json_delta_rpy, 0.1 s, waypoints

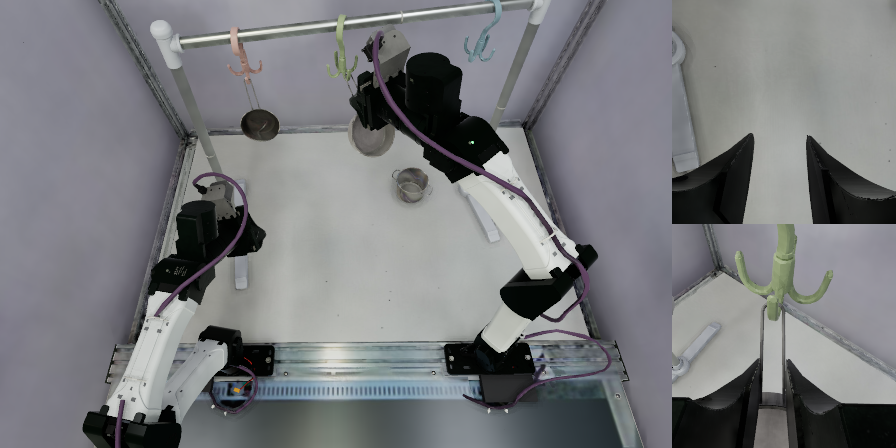R 383 -5 476, 80 59 -16, 60 -80 2, 17. L 242 232 219, 78 -26 -57, -7 -94 34, 38. Camera -164 15 973, 49 4 -87, 0 -100 -4

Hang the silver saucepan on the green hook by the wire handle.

{"right": {"position": {"x": 5.3, "y": 2.4, "z": -5.8}, "rotation": {"roll": -0.5, "pitch": 0.5, "yaw": 0.0}, "grip": 0.00}, "left": {"position": {"x": 0.1, "y": 0.0, "z": 0.6}, "rotation": {"roll": 0.3, "pitch": 0.4, "yaw": 0.0}}}
